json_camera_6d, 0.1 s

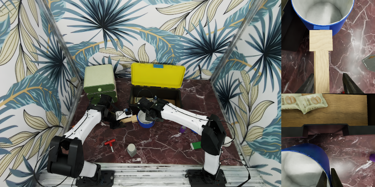R 89 144 864, 11 23 97, 99 5 -13, 5. L -104 176 844, 56 41 72, 20 78 -60, 46. Camera 904, 1 -61 -79
{"right": {"position": [0.089, 0.144, 0.864], "rotation": [0.081, -0.971, 0.225, 0.990, 0.053, -0.127], "gripper": 0.005}, "left": {"position": [-0.104, 0.176, 0.844], "rotation": [0.801, -0.480, -0.358, 0.200, 0.778, -0.596], "gripper": 0.046}}

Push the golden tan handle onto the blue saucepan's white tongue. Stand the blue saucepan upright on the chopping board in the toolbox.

{"right": {"position": [0.083, 0.146, 0.862], "rotation": [0.075, -0.969, 0.237, 0.994, 0.054, -0.095], "gripper": 0.000}, "left": {"position": [-0.124, 0.157, 0.813], "rotation": [0.796, -0.475, -0.375, 0.195, 0.788, -0.584], "gripper": 0.046}}
